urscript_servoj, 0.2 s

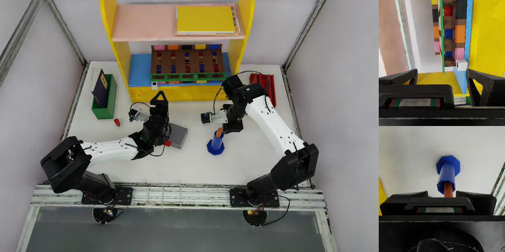R joints 25 84 82 -80 -7 -69, 238 -171 195, 8 18 -98, -99 -7 -10, 47. L joints -52 82 38 36 -50 -95, 331 83 232, 100 -2 -8, -8 3 -100, 79. Camera -198 -24 969, 49 -1 -87, 1 -100 1
servoj([0.4399, 1.4674, 1.4315, -1.3915, -0.1280, -1.2117]) # right
rq_move(125) # right
servoj([-0.9006, 1.4262, 0.6559, 0.6219, -0.8769, -1.6641]) # left
rq_move(37) # left

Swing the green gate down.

servoj([0.3866, 1.3926, 1.4727, -1.4252, -0.1604, -1.2002]) # right
rq_move(123) # right
servoj([-0.9580, 1.5808, 0.7878, 0.6725, -0.9758, -1.6739]) # left
rq_move(34) # left
